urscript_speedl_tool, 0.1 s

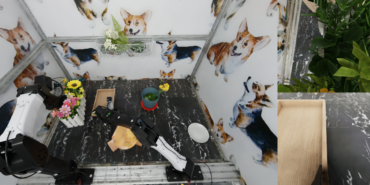R -209 765 475, -6 60 80, 100 2 6, 9. L -454 588 386, -7 94 33, 98 0 22, 6. Camera 794, 0 77 64, 100 0 0

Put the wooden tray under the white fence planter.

speedl(in_tool([0.000, 0.000, 0.000, -0.01, -0.06, -0.01]), a=5) # right
rq_move(190) # right
speedl(in_tool([0.000, 0.000, 0.000, 0.00, 0.00, 0.00]), a=5) # left
rq_move(255) # left
